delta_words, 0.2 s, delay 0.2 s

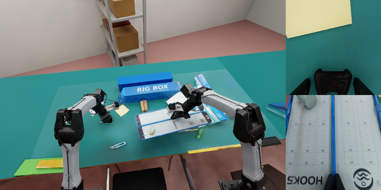R 166 736 448, -62 76 -17, -24 2 97, 6. L -264 835 511, 20 98 7, 51 -4 -86, 65. Camera 848, -2 76 65, 100 3 0

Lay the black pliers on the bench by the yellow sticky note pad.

R right 0 tipaway 0 close 6 L right 17 up 47 near 53 tipaway 1 cw 2 tipleft 2 close 24
